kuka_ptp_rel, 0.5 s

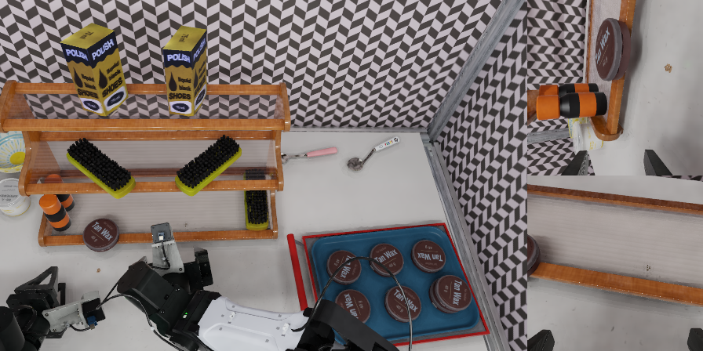R joints 59 122 78 -2 40 30, 365 84 77, 82 13 -56, 18 -98 5, 93. L joints 2 88 6 61 8 84, 329 293 64, 92 -11 -38, -39 -12 -91, 40. Camera 9 -3 895, 55 -11 -83, -6 -99 9

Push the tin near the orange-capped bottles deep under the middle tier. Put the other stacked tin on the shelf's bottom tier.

R: PTP_REL {A1 -3.02, A2 -12.32, A3 -14.52, A4 0.87, A5 -0.06, A6 1.24}
R: GRIP(93.2)
L: PTP_REL {A1 -19.94, A2 6.98, A3 5.67, A4 -0.69, A5 -18.96, A6 -7.21}
L: GRIP(40.1)
